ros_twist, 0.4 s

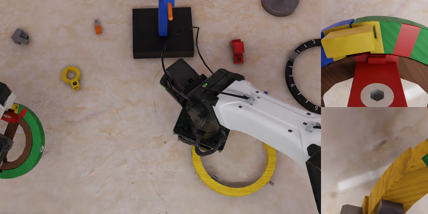R 248 -83 51, 1 2 -100, -37 -93 -2, 17. L 201 285 172, 38 -18 -91, -42 -91 0, 12. Camera -6 -1 845, 39 0 -92, 0 -100 0

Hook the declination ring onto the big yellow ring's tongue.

right_twist: {linear: {x: 0.048, y: 0.071, z: -0.004}, angular: {x: 0.00, y: -0.02, z: -0.48}}
right_gripper: {position: 0.001}
left_twist: {linear: {x: 0.000, y: 0.000, z: 0.000}, angular: {x: 0.00, y: 0.00, z: 0.00}}
left_gripper: {position: 0.000}
